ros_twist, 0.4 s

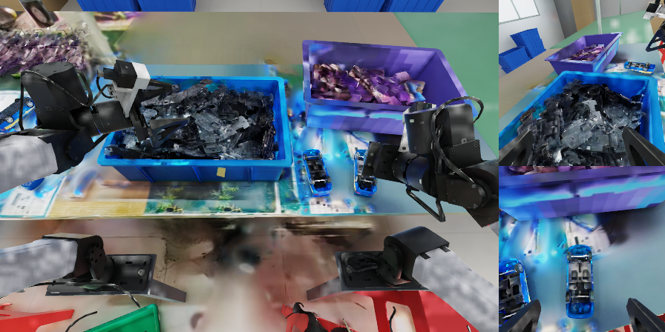R 201 -312 137, 67 -19 -72, -25 -97 2, 86. L 293 150 214, 46 -87 -16, -88 -43 -22, 91. Camera -84 0 556, 54 -2 -84, -1 -100 1

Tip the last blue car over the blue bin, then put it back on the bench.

right_twist: {linear: {x: 0.000, y: 0.000, z: 0.000}, angular: {x: 0.00, y: 0.00, z: 0.01}}
right_gripper: {position: 0.086}
left_twist: {linear: {x: 0.000, y: 0.000, z: 0.000}, angular: {x: 0.00, y: 0.00, z: 0.00}}
left_gripper: {position: 0.092}
